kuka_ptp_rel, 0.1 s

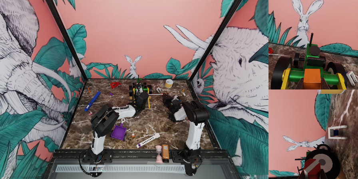R joints 10 118 36 78 -4 90, 470 -215 90, 97 23 -9, -9 0 -100, 17. L joints -46 112 69 29 -46 -20, 449 10 189, 98 0 -18, 4 -98 18, 22. Camera -118 71 880, 63 -2 -77, 0 -100 2

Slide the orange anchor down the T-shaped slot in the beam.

R: GRIP(0.0)
L: PTP_REL {A1 -0.07, A2 0.39, A3 0.39, A4 0.05, A5 -0.33, A6 0.91}
L: GRIP(0.0)
